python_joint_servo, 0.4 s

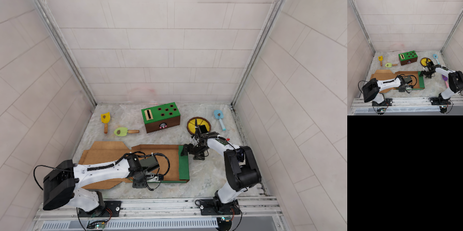R joints 13 93 53 -43 -30 17, 262 -163 48, -1 50 -87, 4 87 50, 93. L joints -61 86 51 -54 -4 29, 123 98 49, 6 1 -100, 100 -2 6, 2. Camera -122 -58 893, 64 -2 -77, -2 -100 1
right.servo_j([0.227, 1.627, 0.923, -0.745, -0.517, 0.291])
right.gripper.move(0.093)
left.servo_j([-1.072, 1.494, 0.888, -0.942, -0.062, 0.504])
left.gripper.move(0.002)

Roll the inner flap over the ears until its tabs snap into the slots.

right.servo_j([0.227, 1.625, 0.920, -0.740, -0.517, 0.291])
right.gripper.move(0.089)
left.servo_j([-1.061, 1.516, 0.871, -0.911, -0.048, 0.498])
left.gripper.move(0.000)
